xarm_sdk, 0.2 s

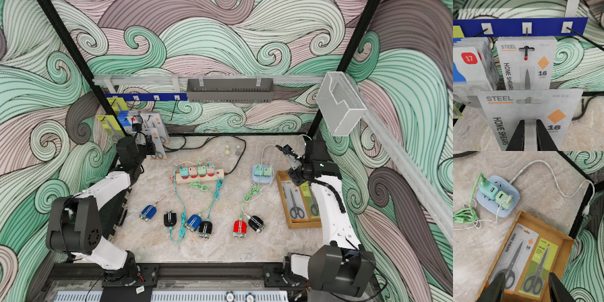R 331 -344 219, 55 -2 -84, 46 -83 32, 46. L 504 295 246, 98 0 -22, 0 -100 -2, 12. Camera -108 -69 883, 64 1 -77, 0 -100 -1
right.set_servo_cartesian([331.0, -343.6, 218.5, 159.2, -26.6, 38.4])
right.set_gripper_position(406)
left.set_servo_cartesian([503.7, 295.4, 246.1, -175.3, -77.3, -4.9])
left.set_gripper_position(106)

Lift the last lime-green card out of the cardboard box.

right.set_servo_cartesian([314.4, -372.7, 197.3, 169.6, -19.6, 24.2])
left.set_servo_cartesian([508.0, 294.6, 265.2, -176.8, -80.3, -3.8])
left.set_gripper_position(54)
